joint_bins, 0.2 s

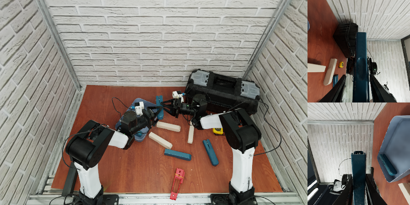R joints 20 119 62 57 -58 89, 419 -1 191, 21 98 1, 0 1 -100, 25. L joints -28 105 40 65 26 -90, 382 16 186, 59 -81 -1, 1 -1 100, 52. Camera -137 61 877, 64 -2 -77, -1 -100 1

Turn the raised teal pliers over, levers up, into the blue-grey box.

128 128 128 128 128 128 0 129 128 128 129 130 128 133
